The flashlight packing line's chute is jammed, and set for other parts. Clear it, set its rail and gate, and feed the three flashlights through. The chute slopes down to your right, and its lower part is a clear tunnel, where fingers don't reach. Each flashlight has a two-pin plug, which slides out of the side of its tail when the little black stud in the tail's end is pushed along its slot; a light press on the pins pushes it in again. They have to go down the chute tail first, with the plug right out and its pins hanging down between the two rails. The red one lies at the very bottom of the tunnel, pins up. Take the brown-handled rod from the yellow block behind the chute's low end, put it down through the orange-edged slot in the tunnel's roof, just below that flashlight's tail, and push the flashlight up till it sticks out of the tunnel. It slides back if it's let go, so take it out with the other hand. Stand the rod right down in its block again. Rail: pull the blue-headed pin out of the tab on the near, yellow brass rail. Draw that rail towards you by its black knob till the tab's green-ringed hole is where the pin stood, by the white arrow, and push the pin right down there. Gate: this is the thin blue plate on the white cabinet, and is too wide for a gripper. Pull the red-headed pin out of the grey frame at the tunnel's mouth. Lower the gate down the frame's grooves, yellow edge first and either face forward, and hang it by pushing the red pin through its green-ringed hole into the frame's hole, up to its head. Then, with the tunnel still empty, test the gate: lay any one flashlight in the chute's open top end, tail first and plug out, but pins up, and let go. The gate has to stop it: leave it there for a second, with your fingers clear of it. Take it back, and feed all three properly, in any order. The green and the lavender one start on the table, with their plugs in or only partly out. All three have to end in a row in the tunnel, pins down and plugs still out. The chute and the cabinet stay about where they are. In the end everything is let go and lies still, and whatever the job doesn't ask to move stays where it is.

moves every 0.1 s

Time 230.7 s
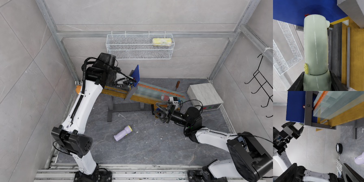C551 R527658355410496543498600504080 L474633390513571569474569433044

R499498504 L474534507487496512490
R499498504 L472538507488494512490
R499498504 L472537506489493513490
R499499504 L471539507489493513490
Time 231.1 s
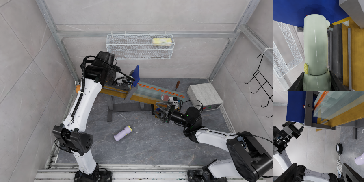C551 R527658356410496544497600504080 L474633391515572568473569433044

R500499504 L470541509489492514490
R500498503 L469543511489492514490
R500497502 L470542510489492514490
R500497501 L470541509489492514490
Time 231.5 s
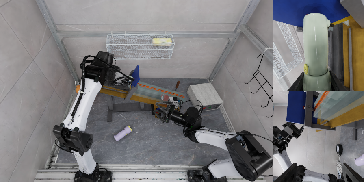C551 R527658356410495544497600504080 L474633392516572567473569433044

R500498502 L470541508489491514490
R499498501 L471540507490491514490
R500498502 L471540507490491514490
R498499499498499501500 L471540506490491514490
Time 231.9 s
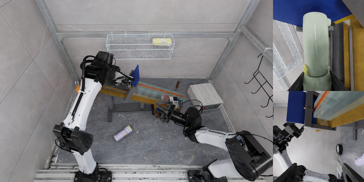C551 R527658356410495544497600504080 L474634392516572567473569433044

R497500496496497500500 L471539506489491515490
R496501496496497500500 L471539505489491515490
R497500497496498500500 L472538505489491514490
R498499498497498501500 L472538504489491514490
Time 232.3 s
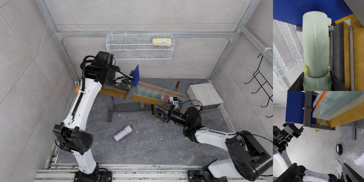C551 R527659356410496544497600503080 L473634393516572567473569433044

R498498498497498501500 L472538504489492515490
R498498498 L472538504489492515490
R498498498 L472538504489491514490
R498498498 L472538504489491514490
R498498498 L472538504489491515490
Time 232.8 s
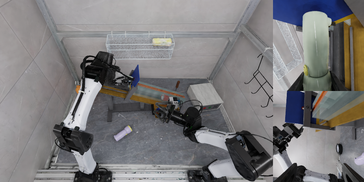C551 R527659356410496544497600502080 L473634393516572567473569433044

R498498498 L472538504489492514490
R498498498 L472538504489492514490
R498498498 L472538504489491514490
R499498499 L472538504489491514490
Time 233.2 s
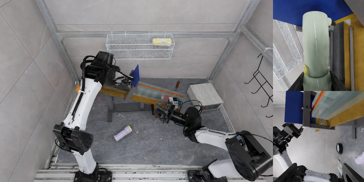C551 R527659356410497544497600501080 L473634393516572567473569433044

R499498499 L472538504489491514490
R499497499 L472538504489491514490
R500500500500500500500 L500500500500500500490
L500500500
hold
L495505498498498503490
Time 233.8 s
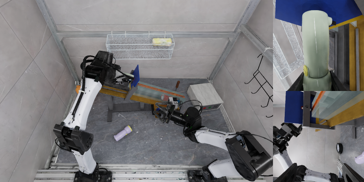C551 R527659356410497543497600501080 L475632395519569570474572436044

L493508495496498504490
L492511493495498504490
L492511493495498504490
L491505487494497505490
L489499481493496505490
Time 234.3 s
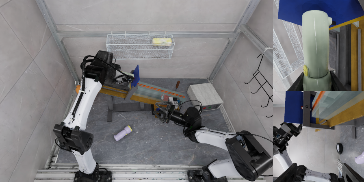C551 R527659356410497543497600501080 L475631395519568571475573436044

L485499473492497506490
L481504467490498506490
L481513467489498507490
L481510464490499507490
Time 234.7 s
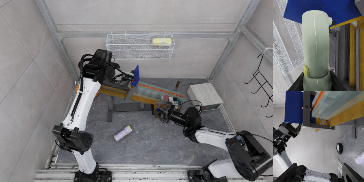C551 R527659356410497543497600501080 L474629393519569570476573436044

L480507464491499506490
L480506465491499506490
L481508467491499506490
L484511470491500506490
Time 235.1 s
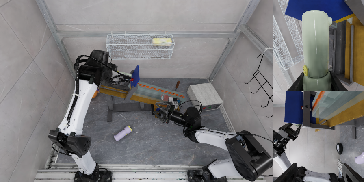C551 R527659356410497543497600501080 L471627389518568571477573436044

L486514473491500506490
L488514476491500507490
L490511480492500506490
L491509483494500506490
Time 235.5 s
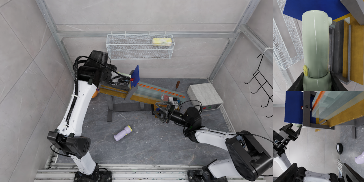C551 R527659356410497543497600501080 L471627388518569570477573435044

L492508486495500506490
L492507488495500505490
L492507488495500505490
L492508487495500506490
L492508486494500506490
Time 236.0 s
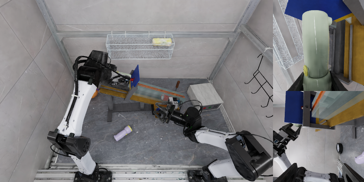C551 R527659356410497543497600501080 L471627389518568571477573436044

L491509486494500506490
L491509486494500506490
L491509486494500506490
L492509486494500506490
L491509486494500506490
L492509486494500505490
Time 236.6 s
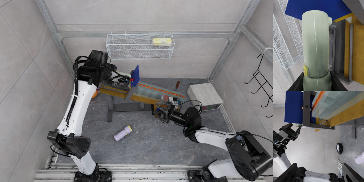C551 R527659356410497543497600501080 L471627389518568571476573436044

L492509486494500505490
L492509486494500505490
L492509486494500505490
L492509486494499505490
L491511486493498506490
L490517487493494511490
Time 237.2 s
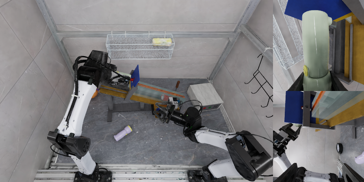C551 R527659356410497543497600501080 L471627389517568571476573436044

L487523487492490516490
L485528487492486521490
L485531487491485522490
L482529487491486520490
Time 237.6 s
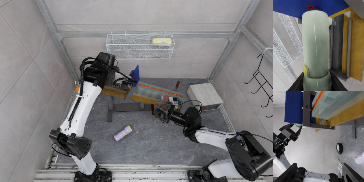C551 R527659356410497543497600501080 L471629388504569573472570435044

L481523489491489515490
L481521489491492512490
L484519488491494509490
L487517487492496508490
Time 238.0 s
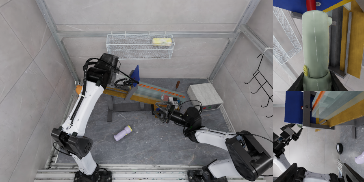C551 R527659356410497543497600501080 L469631389496569572472569433044

L489517487492497507490
L489517487492497507490
L489515487492497507490
L490513487493497507490
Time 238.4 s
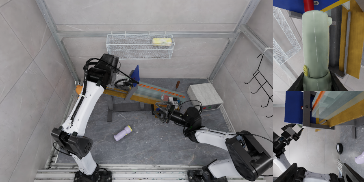C551 R527659356410497543497600501080 L469632389495569572472568432044

L490513487493497507490
L490513487492497507490
L490513487492498506490
L490513487492498506490
L491513488493498506490
L491513488493498506490
L491513488493498506490
L491513488493498506490
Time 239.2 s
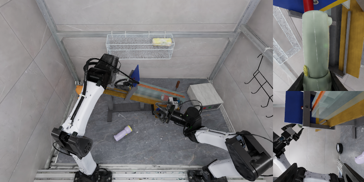C551 R527659356410497543497600501080 L469632389494569572472568432044

L491513488493498506490
L491513488493498506490
L493510489494499505490
L495506492496499503490
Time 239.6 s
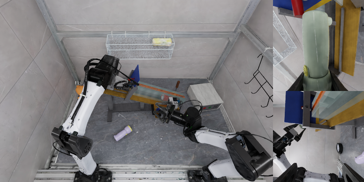C551 R527659356410497543497600501080 L467634387491572569471564429044

L497503494497500502490
L498502494497500502490
L498502495
L498501495
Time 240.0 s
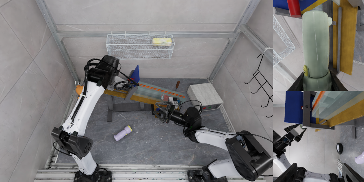C551 R527659356410497543497600501080 L467635386490573568470563428044

L499500496
L499500497
L499500497
L499500497
L499500497
L499500497
L499500497
L499499498
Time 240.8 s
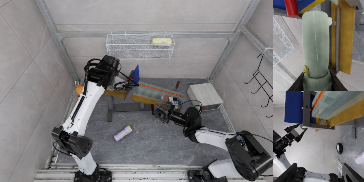C551 R527659356410497543497600501080 L467635386489574567470562427044

L499499498
hold
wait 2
L501505507
L501511513499500500490
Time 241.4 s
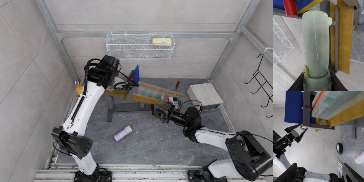C551 R527659356410497543497600501080 L466635385489574566470561427044

L501512513
L502515516
L502514516500500499490
L501514515
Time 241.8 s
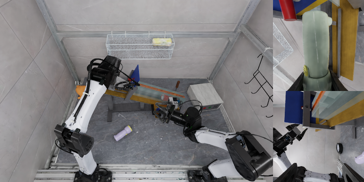C551 R527659356410497543497600501080 L467638388489574566470561427044

L500514513
L500514512
L500512512
L499512512
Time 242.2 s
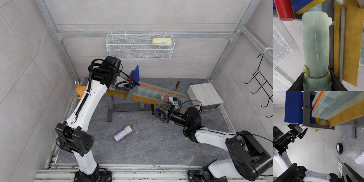C551 R527659356410497543497600501080 L467640391488574566470561427044

L498513512
L498514512
L499514511
L500512509
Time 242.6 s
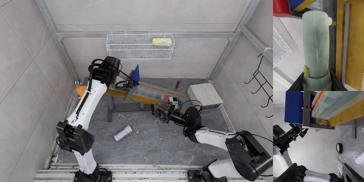C551 R527659356410497543497600501080 L466642393488574566471561427044

L500510507
L501508505
L501508505
L500508505
L500508505
L500508504
L501508504
L500508504
L500508505
L500508504
L500508504
L501508504
L500508504
L500508504
L499509506498501499490
L498511507
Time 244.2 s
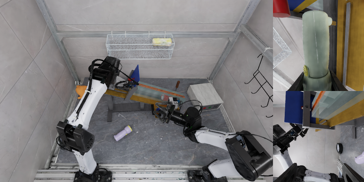C551 R527659356410497543497600501080 L466642393488574566470561427044

L497512509
L497512509498501499490
L498510508
L500509506
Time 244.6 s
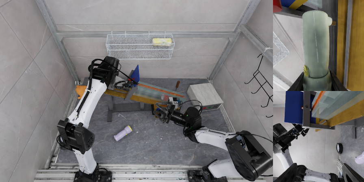C551 R527659356410497543497600501080 L465644394488575565471560426044

L501507505
L501506505
L501506505
L501506505
L501506504
L501506505
L501506505
L501506505
L501506505
L501506505
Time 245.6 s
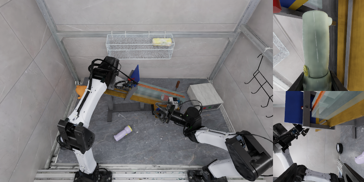C551 R527659356410497543497600501080 L465644395489575565471560426044

L500505504
L500504502
L500503500
L500503500
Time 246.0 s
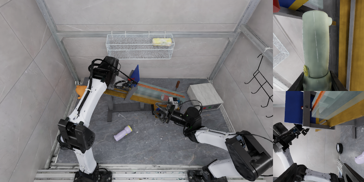C551 R527659356410497543497600501080 L465645396489575565471560426044

L500503500
L500502499
L500502499
L500502499
L500502499
L500502499
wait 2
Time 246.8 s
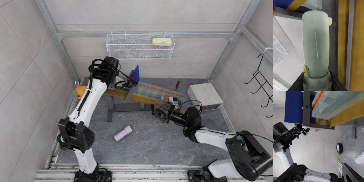C551 R527659356410497543497600501080 L465646396489575565471560425044

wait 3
L498500500500499500490
L496501501499498500490
L496502501
L497504502
L498505502
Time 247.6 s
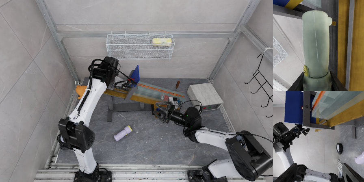C551 R527659356410497543497600501080 L464646396489576564471559425044

L499506502498499501490
L500507502
L500507503
L500506502
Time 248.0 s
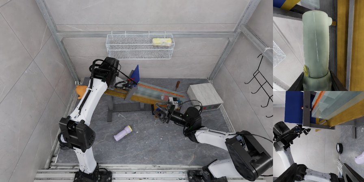C551 R527659356410497543497600501080 L464648396489577563471558424044

L500504501498499500490
L500505500501500501490
L500505499503501501490
L500504498505502502490
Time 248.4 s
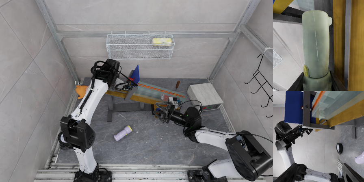C551 R527659356410497543497600501080 L465652397489577563470557424044

L499493498509503501490
L497492496509503503490
L496493496510503505490
L497493497507503505490
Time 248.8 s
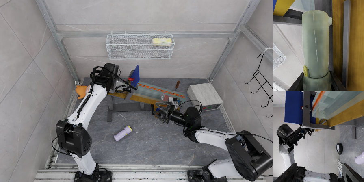C551 R527659356410497543497600501080 L465652396492572569468564430044

L495493498505501504490
L494493498502500504490
L495494497502499503490
L496494497502499503490
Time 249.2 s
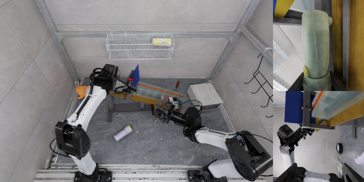C551 R527659356410497543497600501080 L465652396492571570465564432044

L495494497501499503490
L495494497501498503490
L495494497501498503490
L495494497501498503490
L494494497501498503490
L494494497501498503490
L494494497501498503490
L494494497501498503490
L491491496502497504514
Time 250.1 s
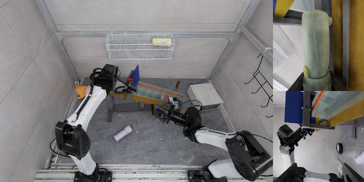C551 R527659356410497543497600501080 L465652396491570571465564432044

L489488496503497504514
L490482489502496503513
L493480482500496501500
L499471470
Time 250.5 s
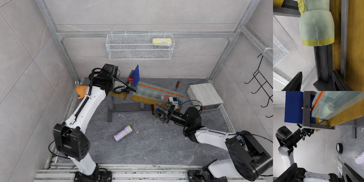C551 R527659356410497543497600501080 L462648394485569571464563431056

L502461462500498497500
L508467453498496494512
L509479449495493491512
L509494447491489490507
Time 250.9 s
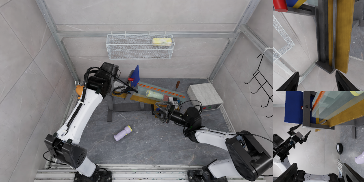C551 R527659356410497543497600501080 L464637382485568571469565431067

L505504462491491492500
L505516466489489492500
L506525466488487491500
L506526467488487491500
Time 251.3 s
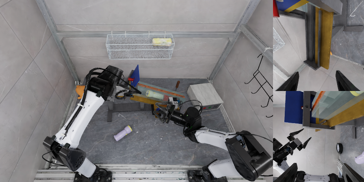C551 R527659356410497543497600501080 L467640372483575564480561423068

L511535470486487489500
L512540474486485487500
L513540478487486487500
L518543480486486485500
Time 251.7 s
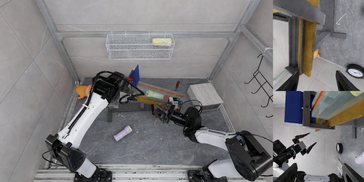C551 R527659356410497543497600501080 L469649366482582554495554416068

L521544482486485483500
L520538485488487485500
L522542485488486485500
L524545486488485484500
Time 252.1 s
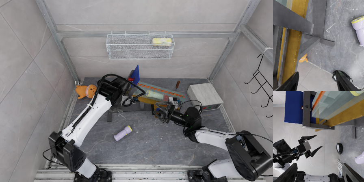C551 R527659356410497543497600501080 L473659362485588544513546412068

L521538488489488486500
L521540487488487486500
L521541485487485485500
L519538485488487487500
